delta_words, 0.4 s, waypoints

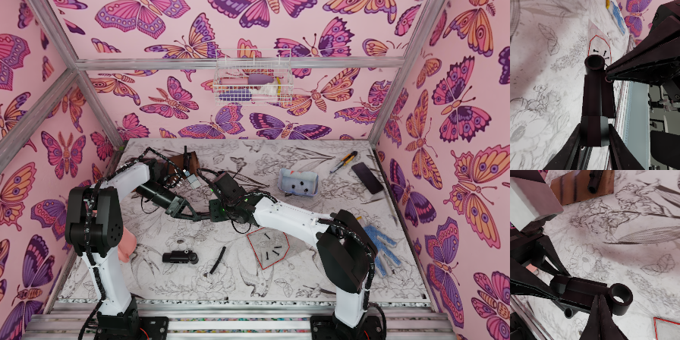R -126 751 435, -48 77 41, 87 35 35, 0. L -201 768 422, 80 54 -27, 29 -74 -61, 30. Camera 884, 0 78 62, 100 1 0

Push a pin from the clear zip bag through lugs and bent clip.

R right 5 down 20 near 17 tipnear 4 ccw 2 tipright 3 L right 5 up 22 away 22 tipaway 5 ccw 2 tipright 5 close 30
